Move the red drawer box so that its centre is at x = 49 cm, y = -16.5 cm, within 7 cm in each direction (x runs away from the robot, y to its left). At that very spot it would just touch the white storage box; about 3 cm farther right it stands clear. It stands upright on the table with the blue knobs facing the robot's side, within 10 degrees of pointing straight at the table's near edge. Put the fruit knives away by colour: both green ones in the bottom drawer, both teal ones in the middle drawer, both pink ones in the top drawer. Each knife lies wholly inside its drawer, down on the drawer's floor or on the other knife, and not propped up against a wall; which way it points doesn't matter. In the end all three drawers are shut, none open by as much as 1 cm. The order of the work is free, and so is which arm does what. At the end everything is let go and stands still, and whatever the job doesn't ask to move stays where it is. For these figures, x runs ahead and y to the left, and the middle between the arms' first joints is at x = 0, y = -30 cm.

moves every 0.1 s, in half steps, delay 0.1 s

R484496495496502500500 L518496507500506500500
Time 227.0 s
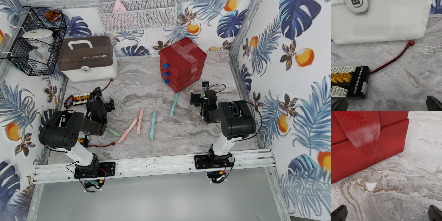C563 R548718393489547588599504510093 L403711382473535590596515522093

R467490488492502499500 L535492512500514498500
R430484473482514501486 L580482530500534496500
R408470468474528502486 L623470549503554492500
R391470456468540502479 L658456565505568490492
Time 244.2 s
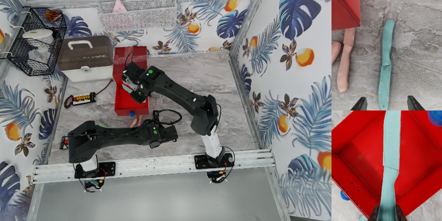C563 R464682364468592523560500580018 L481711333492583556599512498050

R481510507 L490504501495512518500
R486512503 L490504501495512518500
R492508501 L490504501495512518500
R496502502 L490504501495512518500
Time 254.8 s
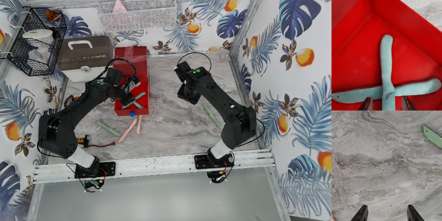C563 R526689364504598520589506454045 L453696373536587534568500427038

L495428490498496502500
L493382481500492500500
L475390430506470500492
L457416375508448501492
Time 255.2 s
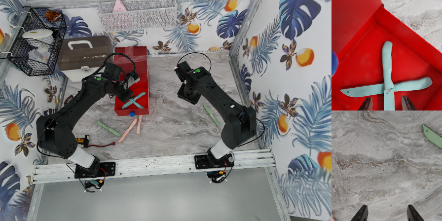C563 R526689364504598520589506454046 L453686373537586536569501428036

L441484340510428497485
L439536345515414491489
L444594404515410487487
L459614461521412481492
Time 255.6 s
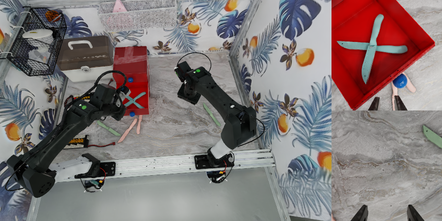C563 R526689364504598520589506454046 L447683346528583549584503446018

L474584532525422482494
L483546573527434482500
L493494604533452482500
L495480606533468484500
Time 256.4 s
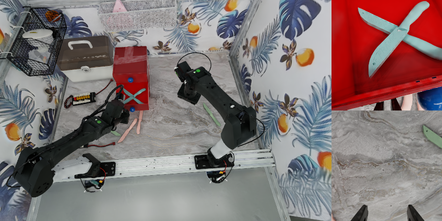C563 R526689364504598520589506454046 L443702358513570570599498484011

L491464624559486494500
L491458624559486494500
L492454616559486494500
L490450610557488494500
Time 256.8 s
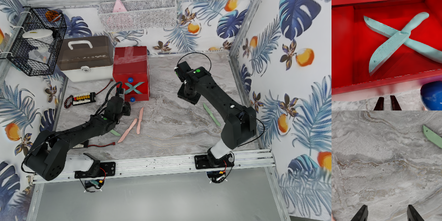C563 R526689364504598520589506454046 L442704374511556582599499488011

L489448595553488494500
L490448586548488495500
L491448572540490495500
L491446566534490494500
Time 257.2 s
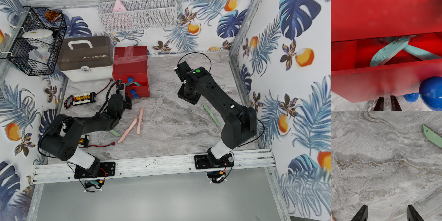C563 R526689364504598520589506454046 L441704386509541591600500490011

L492446558530490496500
L494448554526492496500
L495454542522492496500
L494460534518492497500
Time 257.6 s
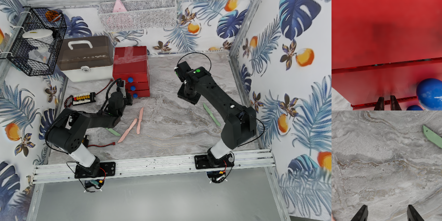C563 R526689364504598520589506454046 L441702392508534594600500491011

L489460513512494497500
L484460497506494496500
R478508496502494498500 L465456482492492499507
R458514495504488496500 L446456468476490500507
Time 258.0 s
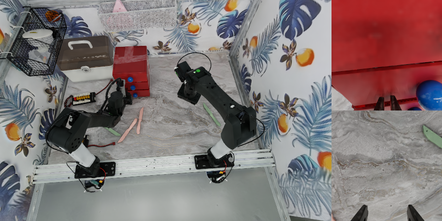C563 R526689364504598521589506454046 L440701392508533594600500492012

R410532490511478489500 L429470457460488501513
R369548485519470483500 L423488451446488502509
R339560485527470480500 L420506436434490503514
R332560488535474480500 L419518422426490503510
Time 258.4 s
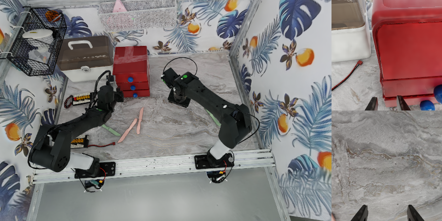C563 R511693360506596526595503468046 L429691388502545589600500498028

R332548496543482485500 L420522412422490503514
R327534502549486491500 L424522409422490503509
R327522506552490498500 L436522415428492501510
R335520503552494500500 L445518422434494501506
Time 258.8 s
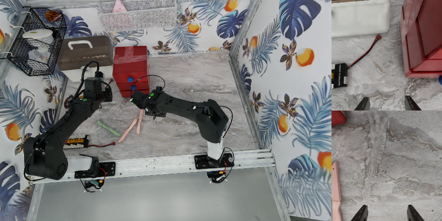C563 R484703355510590543599496486046 L416690380497571571600501504045

R367528503544498501500 L460518437448496502500
R398534503538500501500 L470520448460496501500
R441532508526504502500 L483518461472498502500
R467526510520504501500 L490510475484498501500
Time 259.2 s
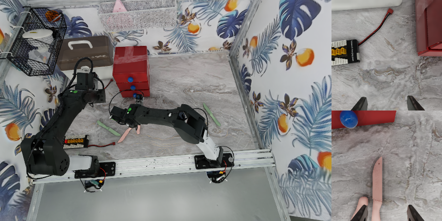C563 R464710353508580559600497491046 L410691372495584553600502507049

R481512511514504503500 L495500490492500501500
R485506507510502503500 L494498496
R488506501506500500500 L494496500
R490508499 L494494500
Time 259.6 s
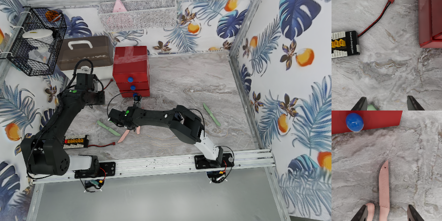C563 R461711355508578563599499489046 L410692370496587550600502506049

R492508499 L494494500
R492508499 L494494500
R492510499 L494494502
R492510499 L494494502
R492510499 L494494502
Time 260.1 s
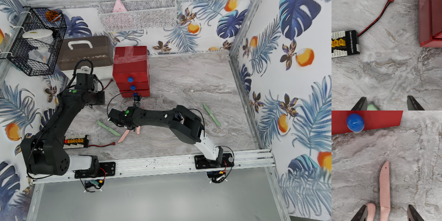C563 R461711355507577563599499489046 L410692370496587549600502506049

R492510499 L494496502
R494510500 L494496502
R494508498 L494496502
R492504497 L494496502
R494504498 L494498502
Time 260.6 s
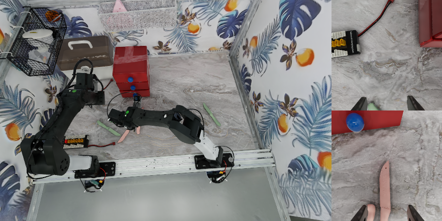C563 R461712355508577563599499489046 L409692370495587549600502506049

R494504498 L496498502
R494504498 L496498502
R494504498 L496498502
R494504498 L496498502
R494504498 L496500502
R494504498
R496500500
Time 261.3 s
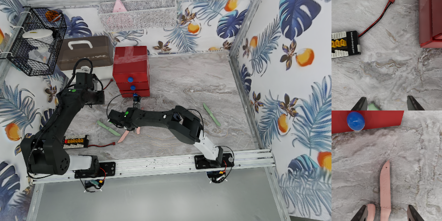C563 R461713355508577564599498490046 L409692370495587549600502506049

R496498502
R496496502
R496496502
R496498502
R496498502
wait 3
R498496502
R498498500
hold
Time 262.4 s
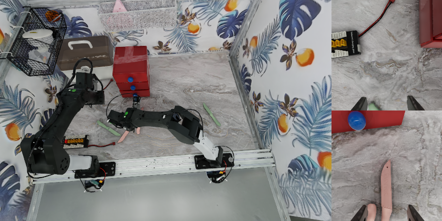C563 R460713355508576564599498490046 L409692370495587549600502506049

hold
R501514514502502500500
R504528528502504498500
R506546536500504498500
R505558538496502500500
R507552537
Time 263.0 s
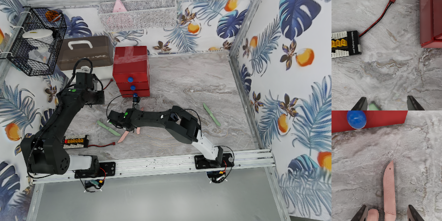C563 R459717357508576565599499489046 L409692370495587549600502506049

R508548527
R507544517494498500500
R507542513492496499500
R509538513492496497500
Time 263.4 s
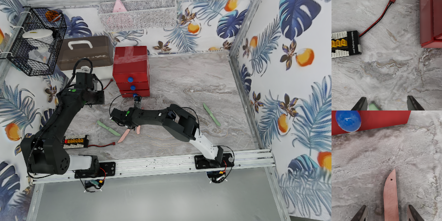C563 R459722361508575565599500487046 L409692370495587549600502506049

R509534513492498497500
R510536507492498497496
R510538501492498497500
R510536497492498497481
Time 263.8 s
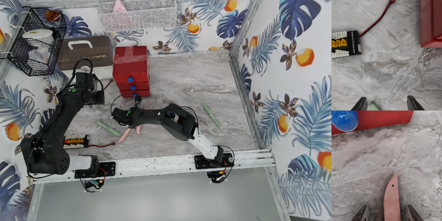C563 R459725363508575565599500487044 L409692370495587549600502506049

R512536497492498497483
R512530497492498497474
R512530495490498497482
R510530495490498497491
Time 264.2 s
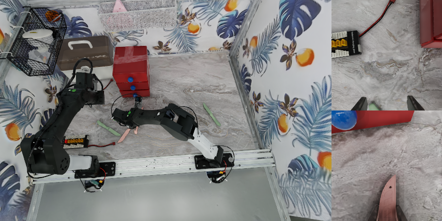C563 R460726364508574566599500488018 L409692370495587549600502506049

R511530493488498497492
R511530493488498497492
R511522493490498497490
R509512493492498497490
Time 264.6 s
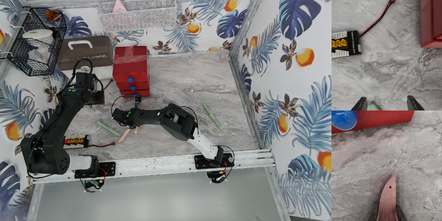C563 R460726364508574566599500488018 L409692370495587549600502506049

R515494493490496497490
R518476495488492495490
R552438502481476491490
R584400510471462488490
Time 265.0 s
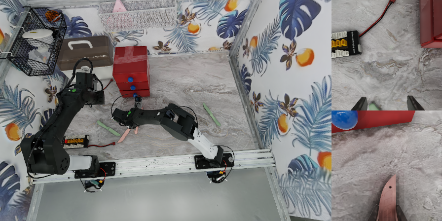C563 R460726363508575566599499490018 L409692370495587549600502506049

R611364520467450490490 L516494505504502500500
R612344526468442496490 L531490510508506501500
R613358514468432496490 L572474525530510498507
R612378500466424492490 L610460540550514495507
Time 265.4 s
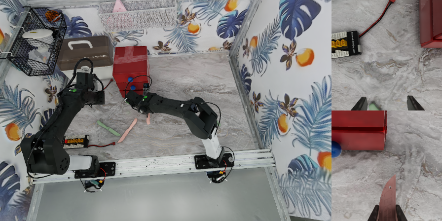C563 R477705370500582557600495507018 L411692370495587550600503505051

R607400489469422490490 L637446548567514493508
R599408483470422492490 L643432550575512489505
R578416477476430498490 L633422553575506485507
R562418476482438505490 L621420550573502483505
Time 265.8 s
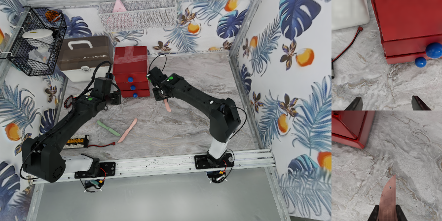C563 R496689375490589544594493534018 L433687375504571570600503491061

R540438471487452507490 L593428551561498484500
R524452470489466507490 L575446551551494485500
R508466472493476510490 L543470545535492488500
R498470476495484510490 L526482536525492490500
